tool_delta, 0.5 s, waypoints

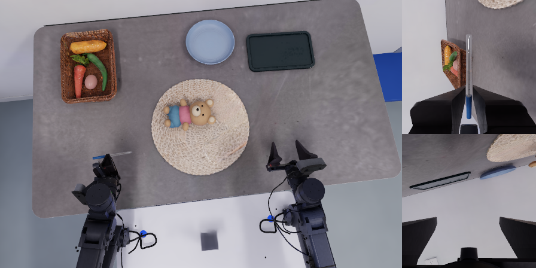R 289 884 142, -19 22 96, -96 -25 -13, 88. L -292 868 95, -17 46 87, 7 89 -45, 7. Camera 1012, 1 98 20, 100 -1 0

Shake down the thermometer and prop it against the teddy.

R500500500 L490487498513502500493
